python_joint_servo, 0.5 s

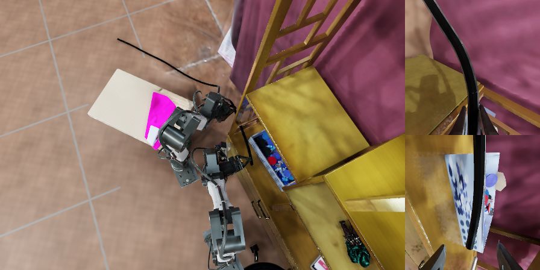R joints 72 108 55 -7 64 -34, 261 85 463, 92 -7 -38, 37 -3 93, 57. L joints 31 91 25 29 27 -81, 347 340 427, 85 -1 -53, 53 15 83, 13. Camera 6 -12 1526, 13 26 -96, 90 -44 0
right.servo_j([1.249, 1.881, 0.957, -0.116, 1.125, -0.587])
right.gripper.move(0.057)
left.servo_j([0.545, 1.590, 0.434, 0.512, 0.471, -1.412])
left.gripper.move(0.013)

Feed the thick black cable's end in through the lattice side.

right.servo_j([1.250, 1.945, 1.055, -0.225, 1.232, -0.475])
right.gripper.move(0.056)
left.servo_j([0.461, 1.518, 0.351, 0.538, 0.350, -1.519])
left.gripper.move(0.000)
